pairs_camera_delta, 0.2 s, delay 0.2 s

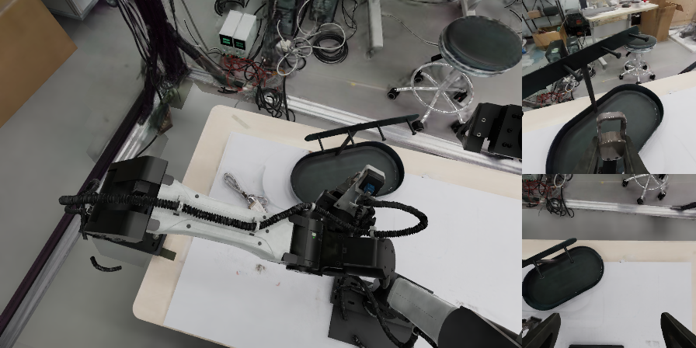R 372 -55 450, 12 -9 99, 97 24 -9, 94. L 185 23 566, 46 -64 62, 86 50 -13, 21. Camera 704, 0 -36 -93

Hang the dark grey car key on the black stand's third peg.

R: position x=+0 y=+0 z=+0 | L: position x=+60 y=-30 z=-17 rotation rx=+11.5 ry=+9.5 rz=-8.7 grip=-21
